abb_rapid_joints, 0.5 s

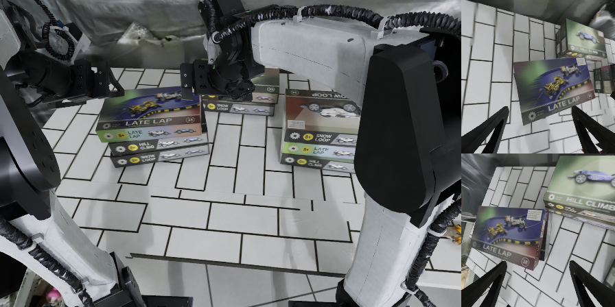R joints 33 104 89 -40 -6 21, 394 78 171, 44 40 -81, 30 -91 -28, 94. L joints 29 95 83 -55 31 21, 373 299 183, 54 -29 -79, -7 -95 30, 94. Camera -90 7 558, 64 3 -77, 4 -100 -1
T_ROB_R: MoveAbsJ [32.6,103.8,89.2,-39.5,-5.5,20.8], vmax, fine, tool0;
T_ROB_R: g_MoveTo 94.0;
T_ROB_L: MoveAbsJ [29.2,95.0,82.9,-55.3,30.9,21.4], vmax, fine, tool0;
T_ROB_L: g_MoveTo 94.0;

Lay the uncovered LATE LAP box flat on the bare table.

T_ROB_R: MoveAbsJ [34.1,107.0,91.8,-35.2,-6.8,21.9], vmax, fine, tool0;
T_ROB_L: MoveAbsJ [30.7,97.7,83.2,-53.9,34.8,24.0], vmax, fine, tool0;
